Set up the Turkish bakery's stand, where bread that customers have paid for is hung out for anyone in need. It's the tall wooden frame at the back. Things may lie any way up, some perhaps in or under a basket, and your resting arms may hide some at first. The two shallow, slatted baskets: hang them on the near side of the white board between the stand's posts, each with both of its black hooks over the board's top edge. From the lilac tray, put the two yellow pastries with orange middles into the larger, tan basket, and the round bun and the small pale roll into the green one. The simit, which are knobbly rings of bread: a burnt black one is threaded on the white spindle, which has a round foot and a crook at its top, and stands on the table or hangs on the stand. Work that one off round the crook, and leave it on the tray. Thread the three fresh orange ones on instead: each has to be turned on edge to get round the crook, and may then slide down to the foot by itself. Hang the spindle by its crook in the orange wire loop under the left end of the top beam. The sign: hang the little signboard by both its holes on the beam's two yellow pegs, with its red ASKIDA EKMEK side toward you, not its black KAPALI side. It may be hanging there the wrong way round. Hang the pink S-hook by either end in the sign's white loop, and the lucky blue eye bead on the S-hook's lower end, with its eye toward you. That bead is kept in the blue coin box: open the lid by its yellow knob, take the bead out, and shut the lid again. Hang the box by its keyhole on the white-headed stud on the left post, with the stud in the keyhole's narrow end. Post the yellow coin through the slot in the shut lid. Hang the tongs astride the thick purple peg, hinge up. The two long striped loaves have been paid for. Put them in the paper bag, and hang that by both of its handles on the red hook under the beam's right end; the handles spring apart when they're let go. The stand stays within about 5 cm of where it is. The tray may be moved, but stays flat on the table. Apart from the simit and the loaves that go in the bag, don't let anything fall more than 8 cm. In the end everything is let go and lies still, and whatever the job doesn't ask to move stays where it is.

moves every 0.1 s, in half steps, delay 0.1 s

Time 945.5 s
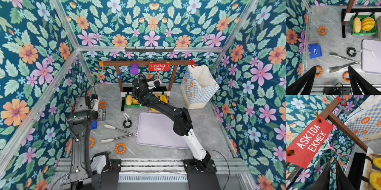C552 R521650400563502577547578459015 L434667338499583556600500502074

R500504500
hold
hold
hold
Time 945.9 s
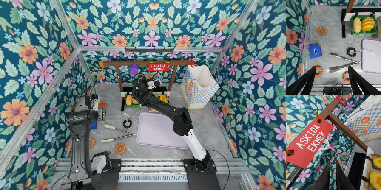C552 R521650400563502577547578459015 L434667338499583556600500502074

R500504500
R500504500
R500504500
R519494479491498492535
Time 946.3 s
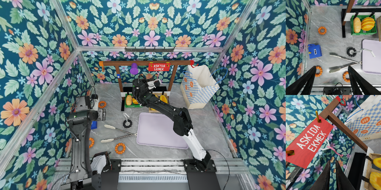C552 R521650400563502577547578459015 L434667338499583556600500502074

R535484458483494485535
R547466441478492482519
R560430439477490486500
R572426442471488486500
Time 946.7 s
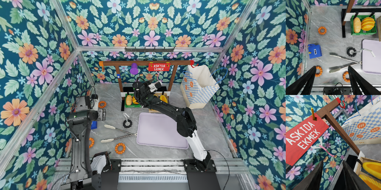C552 R526653396564502577556568452049 L434667338499583556600500502074

R570458461460484481500
R564490478449480476500
R562514497444478474500
R561516514445478478500
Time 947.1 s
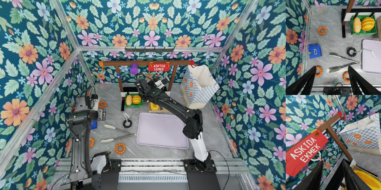C552 R536645390562507578564554445049 L434667338499583556600500502074

R555514521447476477500
R545510524449472478500
R538508522451468478500
R533504523455464478500
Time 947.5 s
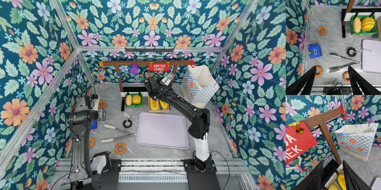C552 R547649394560518578573527437049 L434667338499583556600500502074

R530498522460462479500
R528492523464460480500
R526486521469458481500
R524484522473456479500
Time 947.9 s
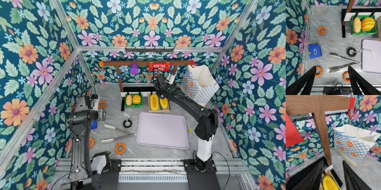C552 R556652397555528579582500443049 L434667338499583556600500502074

R521480521476454478500
R517478520478452477500
R514474517482450476500
R511470515486450477500
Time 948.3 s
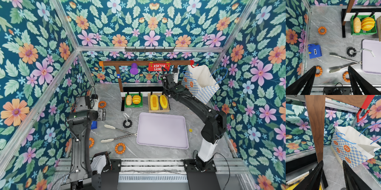C552 R565654399548534581587477457049 L434667338499583556600500502074

R510468512490450476500
R508462512494450475500
R507460510497448471500
R505456509499448471500
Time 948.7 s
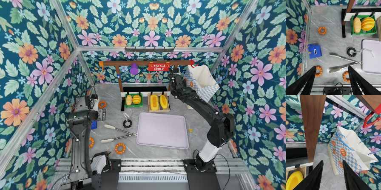C552 R572656400540537584587457477049 L434667338499583556600500502074

R504452505503448470500
R501448504507448470500
R499448503509450468500
R498446501513450467500
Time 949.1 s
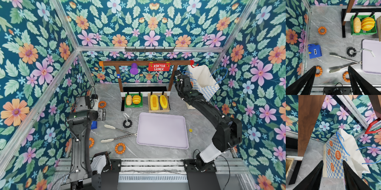C552 R578656400532536587579439496049 L434667338499583556600500502074

R486444502515460481500
R484444501515462483500
R482442502518464484500
R489446497518466484500
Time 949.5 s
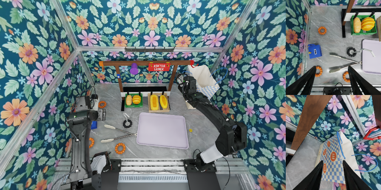C552 R581655399525534591568427509049 L434667338499583556600500502074

R485446498518472490500
R482442497518472492500
R482442497520472490500
R487446493519470488500
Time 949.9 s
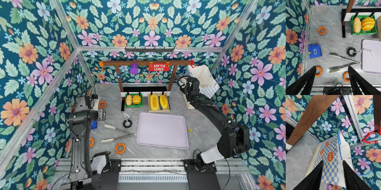C552 R583655399521532592558420514049 L434667338499583556600500502074

R487446493520472490500
R482444497520476496500
R475444500520478502500
R473446502519482507500
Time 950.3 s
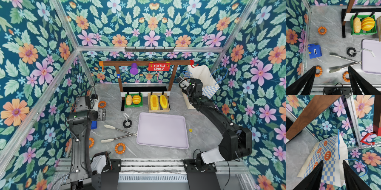C552 R585654398518530594550415517049 L434667338499583556600500502074

R475450500518484509500
R477450499518486509500
R477452499516486512500
R481456500516488510500
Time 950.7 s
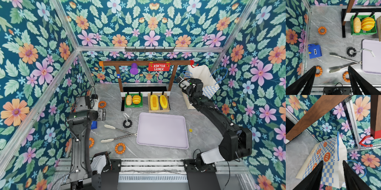C552 R584653398515528595549415517049 L434667338499583556600500502074

R485468500511490507500
R490484503506494506500
R494496502
hold
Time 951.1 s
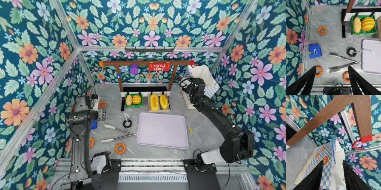C552 R582648398510523597551415515049 L434667338499583556600500502074

hold
hold
hold
R505504528493496504500
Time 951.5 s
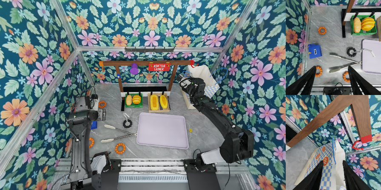C552 R582648398509523597552416515049 L434667338499583556600500502074

R507508550490492509500
R505512557488492510500
R498532553483490507500
R489542543483490505500
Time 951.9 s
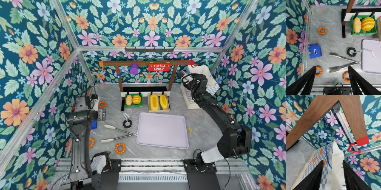C552 R584645404508522597556418514049 L434667338499583556600500502074

R492538540484492503500
R495532531488496502500
R496530526490496501500
R497528524489498499500
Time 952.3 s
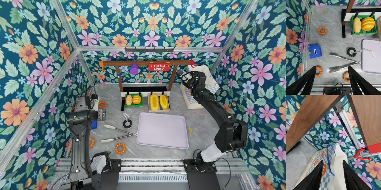C552 R584647409504525597557420519049 L434667338499583556600500502074

R498528526491498499500
R498528526491500499500
R497530524491500499500
R499526523493500498500
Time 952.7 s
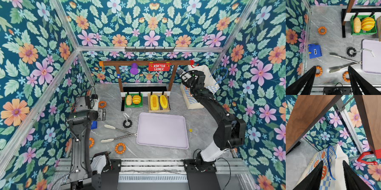C552 R584649412503526596557420520049 L434667338499583556600500502074

R500522519493500498494
R500518515493500498494
R500516513494498500488
R499518511493498498488
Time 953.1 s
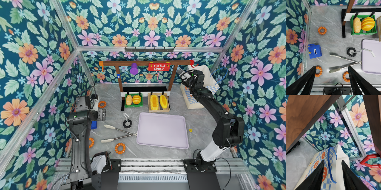C552 R584649413504527596557420520042 L434667338499583556600500502074

R499522509493500498488
R497522509493500498488
R498522507493500498488
R497516503495498497488
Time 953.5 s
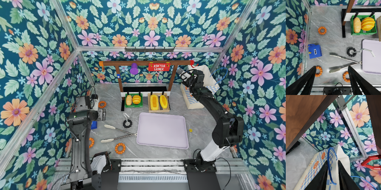C552 R584650414503527596557421521024 L434667338499583556600500502074

R498506501497500499489
R499500498499500498491
R499498498499500498493
R500500500500500500495
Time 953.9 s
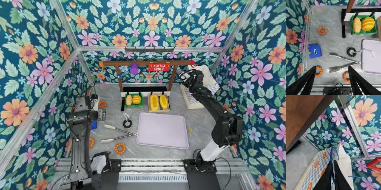C552 R584652415503529596557421522007 L434667338499583556600500502074

hold
hold
hold
hold
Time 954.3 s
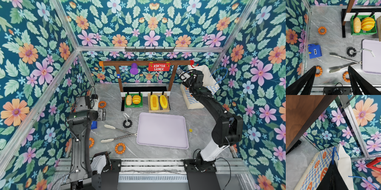C552 R584652415503529596557421522002 L434667338499583556600500502074

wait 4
R515494500503508510500
R530488497504516520500
R545482496505522528500
R557478495506528534500
R565472492508532537500
R566472490508534539500
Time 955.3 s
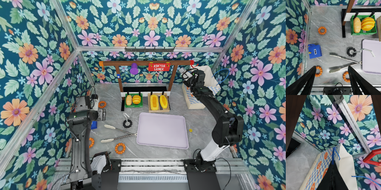C552 R588651415507529595567427517002 L434667338499583556600500502074

R566470490507530542500
R567468487505524542500
R565466488504518545500
R559470488500510548500
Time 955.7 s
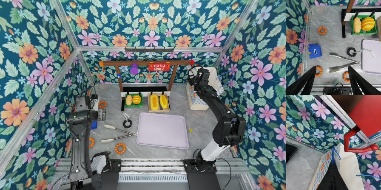C552 R597648415514529595580440506002 L434667338499583556600500502074

R546470486499504549500
R538472486499500549500
R521470487497500549500
R511468488495498550500
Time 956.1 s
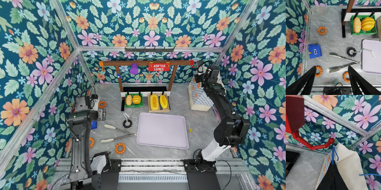C552 R606643414511530595591459502002 L434667338499583556600500502074

R501464489495498550500
R493462492495496552500
R493460490495496552500
R493458490495498552500
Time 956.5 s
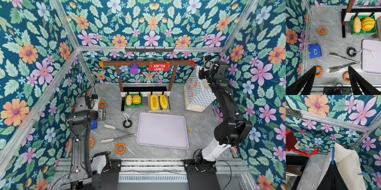C552 R607636413505533594598480502002 L434667338499583556600500502074

R493474492495498537500
R494490494497498524500
R494502495496498514500
R499504496499500509500
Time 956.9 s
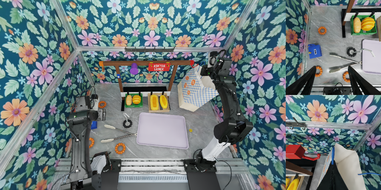C552 R606631412499534594600496503002 L434667338499583556600500502074

R501504497497500505500
R504504499
R504504499
R506502498
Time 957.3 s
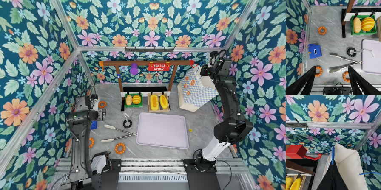C552 R606631412497534594600499503002 L434667338499583556600500502074

R504502499
hold
hold
hold
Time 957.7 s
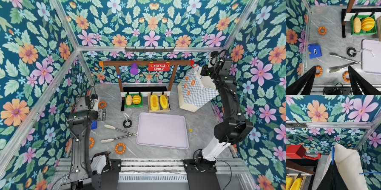C552 R606631412497535594600499503002 L434667338499583556600500502074

hold
hold
R485502500
R472500498
R461500496
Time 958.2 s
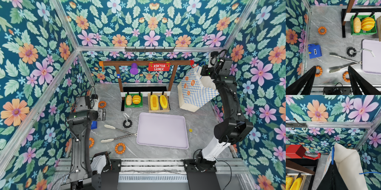C552 R606631412497535594600499503002 L434667338499583556600500502074

R454498494
R454498494
R459498490
R462498491
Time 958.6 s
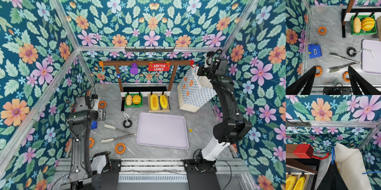C552 R600632412496536593600500504002 L434667338499583556600500502074

R461500489504502501500
R472494490506504500500
R486488488506504500500
R496484487510504499500
